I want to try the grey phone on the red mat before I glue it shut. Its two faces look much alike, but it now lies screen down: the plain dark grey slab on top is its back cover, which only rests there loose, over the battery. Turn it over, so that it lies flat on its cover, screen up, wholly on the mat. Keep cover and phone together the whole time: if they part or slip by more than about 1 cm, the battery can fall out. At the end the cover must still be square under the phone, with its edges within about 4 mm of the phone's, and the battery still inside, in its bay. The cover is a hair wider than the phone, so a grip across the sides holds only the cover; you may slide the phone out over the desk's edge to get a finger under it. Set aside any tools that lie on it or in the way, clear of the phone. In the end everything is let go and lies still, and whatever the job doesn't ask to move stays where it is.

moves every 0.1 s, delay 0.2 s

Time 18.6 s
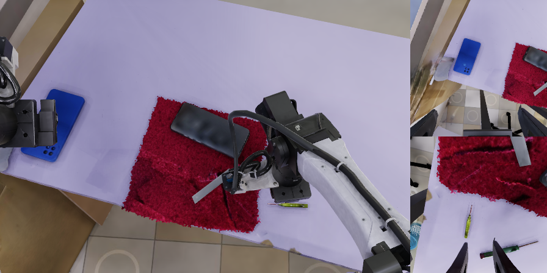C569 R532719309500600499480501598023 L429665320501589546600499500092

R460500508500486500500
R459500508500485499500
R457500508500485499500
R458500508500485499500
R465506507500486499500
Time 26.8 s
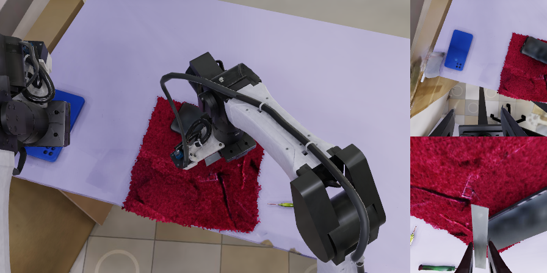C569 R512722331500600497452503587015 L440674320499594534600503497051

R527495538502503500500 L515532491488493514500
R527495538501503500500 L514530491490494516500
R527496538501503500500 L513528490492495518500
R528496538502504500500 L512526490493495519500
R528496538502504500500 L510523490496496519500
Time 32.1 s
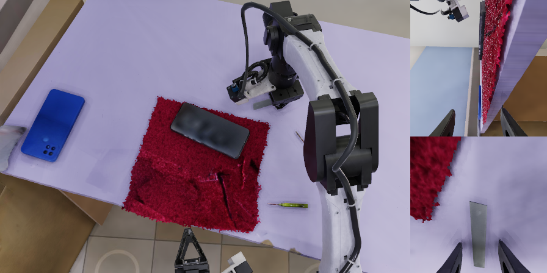C569 R538737365499600498470502595040 L490734289491502600501600499051

hold
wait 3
R499490505
R498479510
R495461514502503501500
R493447515504506502500
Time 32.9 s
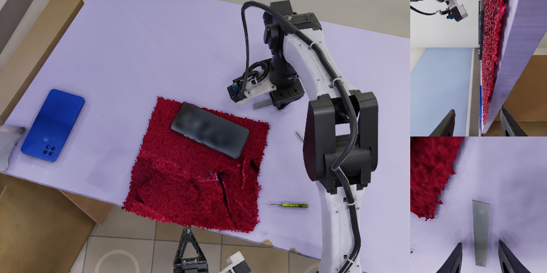C569 R539736364500600496471504595040 L489734289491501600500600499051

R480453507505513502540
R467467500505518502540
R470484494502515501530
R462489490501515501512
R458491488501518501506
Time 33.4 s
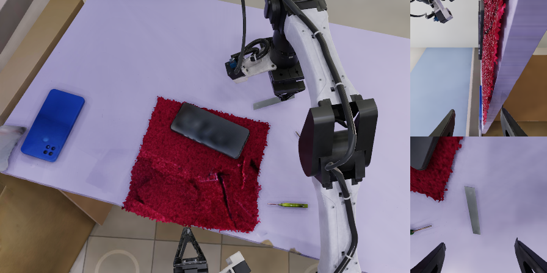C569 R535721367501600496483504598086 L489734289491501600500600499051

R459492488501518502500
R455492487502519502500
R454491486501520502500
R457491486501520502500
R455492486501520502500
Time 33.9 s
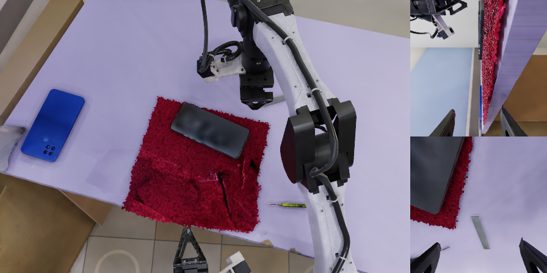C569 R521721362502600495502505600091 L489734289491501600500600499051

R454494484501521503500
R456495485501520503500
R459496486500519503500
R463498488500518503500
R467499489500516503500
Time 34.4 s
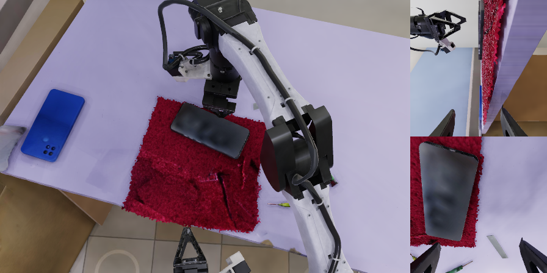C569 R507719357502600496524503597091 L489734289491501600500600499051

R471499489500514504500
R476497491500511504500
R481499492500508504500
R484502494500506504500
R485505493499505504500
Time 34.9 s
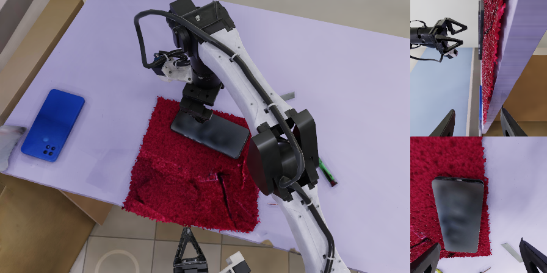C569 R501721355503600496538503592091 L489734289491501600500600499051

R486506491499504504500
R486505491499504504500
R486502491499504504500
R485495493500503504500
R486493493501501504500
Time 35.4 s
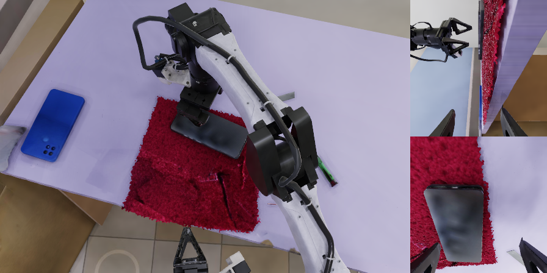C569 R500726355503600495544503590091 L489734289491501600500600499051

R486493493501500504500
R487493493500500504500
R488491494501500504500
R488491494501500504500
R488491494501500504500
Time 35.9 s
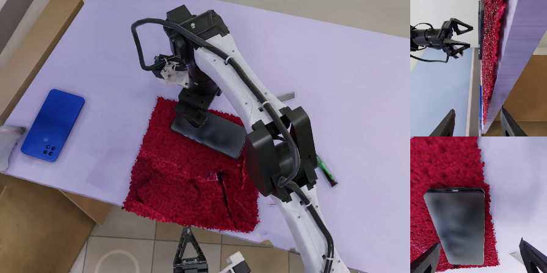C569 R499727355503600495545503589091 L489734289491501600500600499051

R488491494501500504500
R488491494501500504500
R488491494501499504500
R488491494501499504500
R490490495501499504500
R491489496501500504500
R492489497501500504500
R492489497501500504500
R492489497501500504500
R492489497501500504500
R492489497501500504500
R492489498502500504500
R493489498502500504500
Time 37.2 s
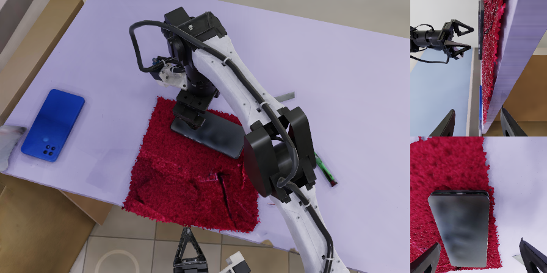C569 R498727354502600494545504589091 L489734289491501600500600499051

R493489497501500503500
R493487497501500503500
R492487498502500504500
R492487499502500504500
R493487498502500504500
R493489496502500504500
R495493491502499503500
R496493488502499504500
R494486491502499504500
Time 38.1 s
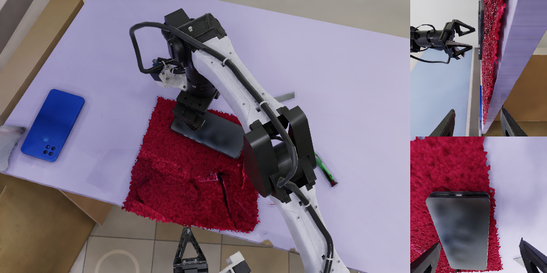C569 R499730353503600493545505589091 L489734289491501600500600499051

R492480495503499505500
R491479498504499505500
R491480497503499505500
R491480498503499505500
R491481498503499505500
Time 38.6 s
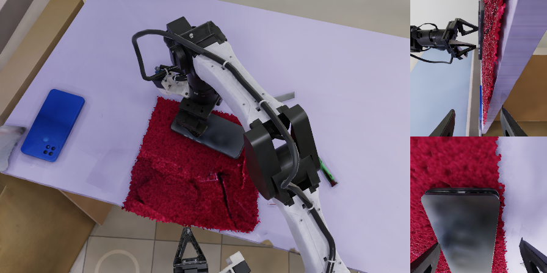C569 R499732351503600492545506589091 L489734289491501600500600499051

R491481498503499504500
R491481498503499504500
R491481498504499504500
R491481499504499505500
R492481498503499504500
R492480499503499504500
R492480499504499504500
R491480500504499505500
R492480499504499505500
R500500500500500500500
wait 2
R498499500
R494490500502499502500
R489472499506499505500
R487463500508499507500
R488464499507499507500
R490469499506499506500
